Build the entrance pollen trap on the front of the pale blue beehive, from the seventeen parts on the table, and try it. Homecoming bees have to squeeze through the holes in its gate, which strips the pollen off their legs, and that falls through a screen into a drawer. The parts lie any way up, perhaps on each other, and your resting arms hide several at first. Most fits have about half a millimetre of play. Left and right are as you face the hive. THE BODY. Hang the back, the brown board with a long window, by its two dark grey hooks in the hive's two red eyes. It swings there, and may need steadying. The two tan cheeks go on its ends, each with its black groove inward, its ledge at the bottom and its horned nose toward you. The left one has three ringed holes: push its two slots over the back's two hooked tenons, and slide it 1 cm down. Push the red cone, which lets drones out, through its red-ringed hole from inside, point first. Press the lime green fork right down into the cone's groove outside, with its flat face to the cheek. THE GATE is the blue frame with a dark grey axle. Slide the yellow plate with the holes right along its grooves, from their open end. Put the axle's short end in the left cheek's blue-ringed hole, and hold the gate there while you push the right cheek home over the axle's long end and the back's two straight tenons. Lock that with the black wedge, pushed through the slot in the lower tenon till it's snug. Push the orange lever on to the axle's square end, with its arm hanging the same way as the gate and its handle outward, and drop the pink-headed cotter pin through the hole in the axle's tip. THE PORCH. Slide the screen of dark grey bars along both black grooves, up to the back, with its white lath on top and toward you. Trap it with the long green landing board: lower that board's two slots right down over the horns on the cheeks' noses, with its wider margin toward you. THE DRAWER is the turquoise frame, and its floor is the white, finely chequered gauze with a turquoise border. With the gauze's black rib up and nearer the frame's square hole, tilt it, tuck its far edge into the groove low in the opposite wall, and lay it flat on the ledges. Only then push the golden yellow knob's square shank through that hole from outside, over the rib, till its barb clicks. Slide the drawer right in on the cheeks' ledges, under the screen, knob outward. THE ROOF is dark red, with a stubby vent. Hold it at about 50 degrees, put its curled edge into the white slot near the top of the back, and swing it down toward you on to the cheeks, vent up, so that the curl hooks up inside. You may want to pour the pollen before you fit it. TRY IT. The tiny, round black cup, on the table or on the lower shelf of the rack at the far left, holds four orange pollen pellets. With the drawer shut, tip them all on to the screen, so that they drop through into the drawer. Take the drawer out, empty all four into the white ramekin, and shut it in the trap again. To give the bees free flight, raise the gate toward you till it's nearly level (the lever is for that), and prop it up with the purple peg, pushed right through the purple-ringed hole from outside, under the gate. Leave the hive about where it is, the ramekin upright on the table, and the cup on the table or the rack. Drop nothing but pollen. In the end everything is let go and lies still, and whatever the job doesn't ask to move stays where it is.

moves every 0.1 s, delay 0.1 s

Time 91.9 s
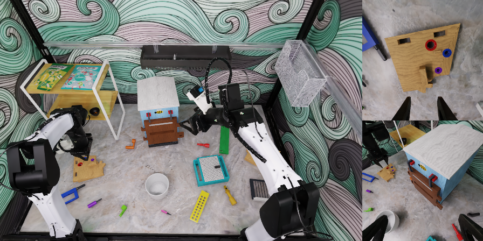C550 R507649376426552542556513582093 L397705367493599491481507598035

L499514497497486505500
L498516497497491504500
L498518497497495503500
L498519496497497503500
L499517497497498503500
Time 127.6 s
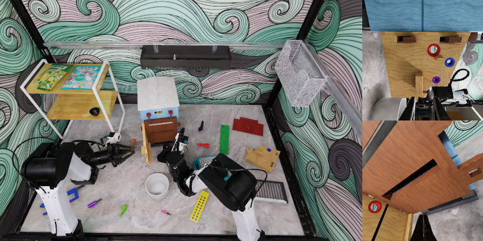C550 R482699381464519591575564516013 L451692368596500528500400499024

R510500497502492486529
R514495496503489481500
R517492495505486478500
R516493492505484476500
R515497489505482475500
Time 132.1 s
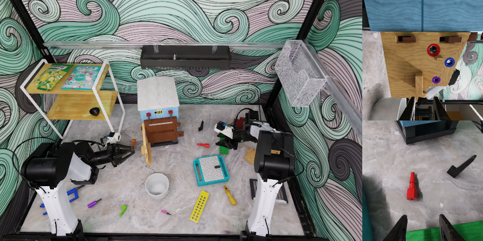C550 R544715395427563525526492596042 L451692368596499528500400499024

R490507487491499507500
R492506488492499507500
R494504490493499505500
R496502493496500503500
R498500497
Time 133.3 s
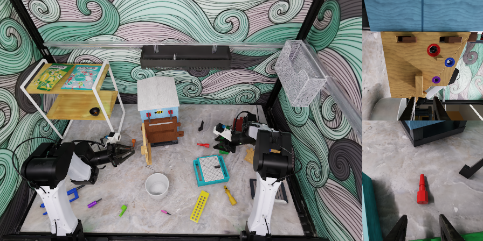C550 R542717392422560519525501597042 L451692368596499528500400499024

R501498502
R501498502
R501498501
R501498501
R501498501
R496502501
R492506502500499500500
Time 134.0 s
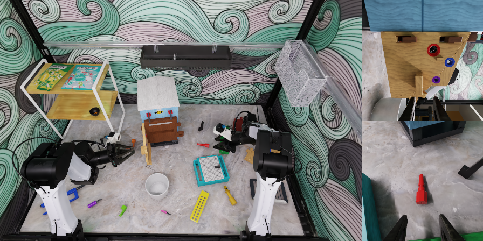C550 R542717392423560520525500597042 L451692368596499528500400499024

R487510502
R485513502
R488514502
R493514501
R498513501
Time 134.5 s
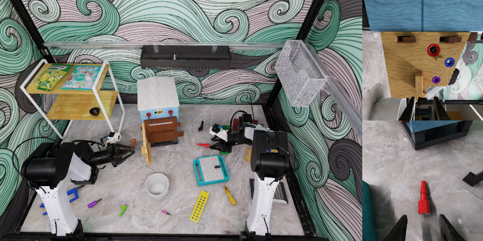C550 R537718393422560519524499597042 L451692368596499528500400499024

R498514501
R495516500
R493517500
R492519500497500499500
R493520500497500499500
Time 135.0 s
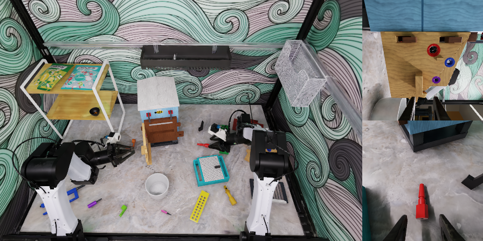C550 R535719394422559520524498597042 L451692368596499528500400499024

R495520500497500499500
R496520499496500499500
R498519499496500499500
R499518499496501499500
R500516499497501499500
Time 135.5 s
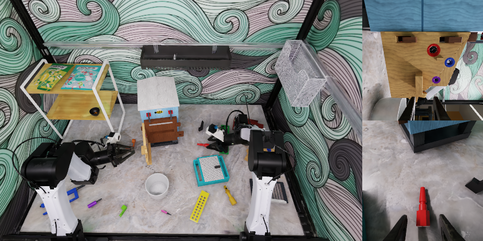C550 R533720394422559519524499597042 L451692368596499528500400499024

R500514499
R500515498497500498500
R500514498497500498500
R500513499
R501509500
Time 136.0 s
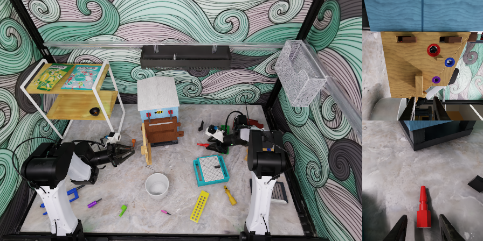C550 R533723393422560518524501597042 L451692368596499528500400499024

R501504501
R501500502
R501499502
R500498502
R500498502
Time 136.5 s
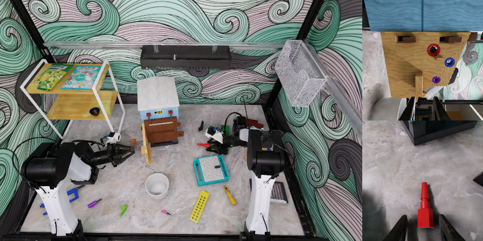C550 R533724393423561518524502597042 L451692368596499528500400499024

R500498501
hold
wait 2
R500499500501500501460
R500499500501500501460
R500499500501500500478
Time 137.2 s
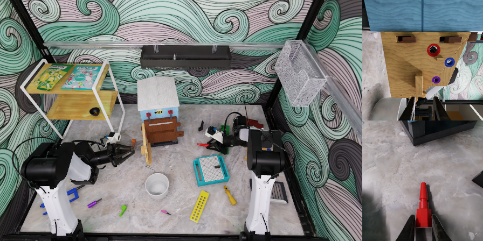C550 R534724394423561518524501597018 L451692368596499528500400499024

R500499500500500500483
R500499499500500501482
R500499499500500501482
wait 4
R500495499
R500490499
R500479499
R500469500
R500464501
R500461504
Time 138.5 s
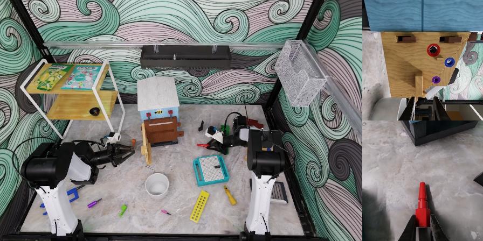C550 R533722393423561517524503597018 L451692368596499528500400499024

R500469504503500500490
R500478503
R500484502
R500485503
R500485504
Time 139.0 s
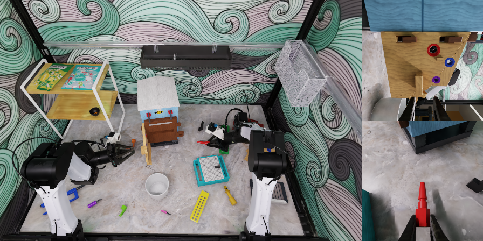C550 R533718393423561517524503597018 L451692368596499528500400499024

R500485504
R500485504503500500490
R500488503
R500494502
hold
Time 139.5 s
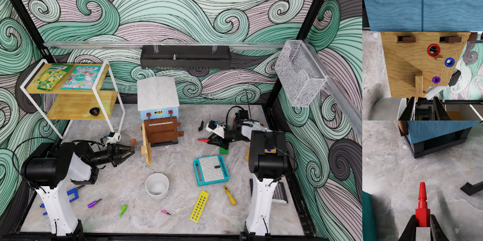C550 R534713394423561519524500597018 L451692368596499528500400499024

R500503499
R500502499
R500502499
R500502499
R500502499
R500502499
R500502499
R500502499
R500502499
R498499498503498501490
R496496497507497501490
R493491493514494501490
R491483492521492501490
R488474494528489501490
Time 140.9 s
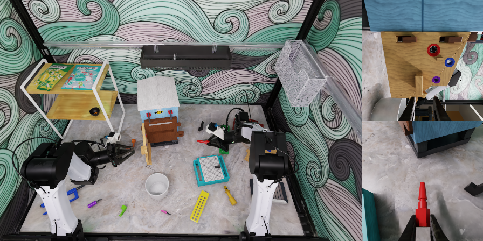C550 R533713390422558521521493598018 L451692368596499528500400499024

R486470496531488502490
R485472496532488501490
R485475495532488501490
R483477497532488500490
R481477501533488499490
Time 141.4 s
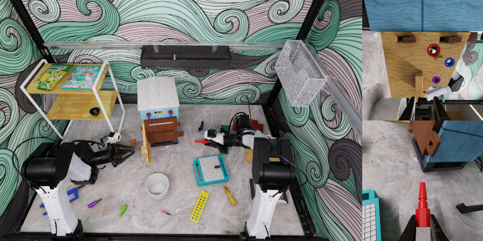C550 R528706387418550527510466594018 L451692368596499528500400499024

R479477503533489498490
R479477503533490498490
R479476502534491498490
R480474502534491498490
R480472501534491498490
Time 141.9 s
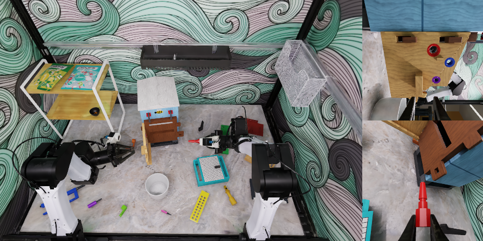C550 R521701385415542532498438578018 L451692368596499528500400499024

R480471500535492498490
R480470497535492499490
R481470495535492499490
R481468494535493499490
R482466493535493499490
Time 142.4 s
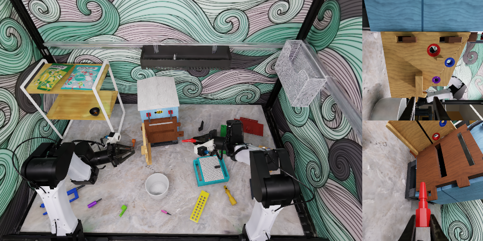C550 R513694381412532535490416553018 L451692368596499528500400499024

R482465490535494500490
R483465489536494500490
R480470494534495501490
R476472501532496502490
R470481513526499504490
